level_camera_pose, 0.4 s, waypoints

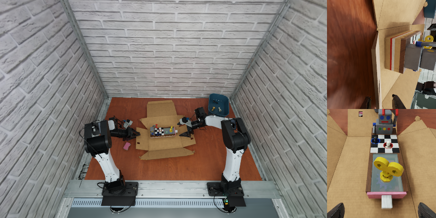R 127 830 486, -88 48 -5, -7 -1 100, 89. L -177 850 449, 83 54 16, 54 -84 3, 23. Camera 901, 1 78 63, 100 -1 0
R532707371412548495493499600089 L456713362583554516554416503023

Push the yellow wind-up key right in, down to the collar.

R531709373412547494493498600089 L449707361583554516554416504023
